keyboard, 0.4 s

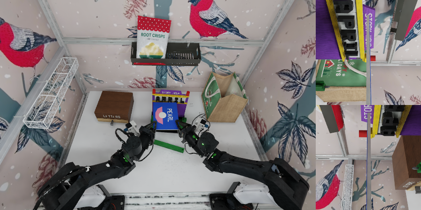R 113 680 443, -57 1 82, 1 100 0, 4. L -1 680 435, 46 1 89, 0 -100 1, 4. Camera 919, 2 78 63, 100 -2 0

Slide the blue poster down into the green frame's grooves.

R> s1 x4 L> z31
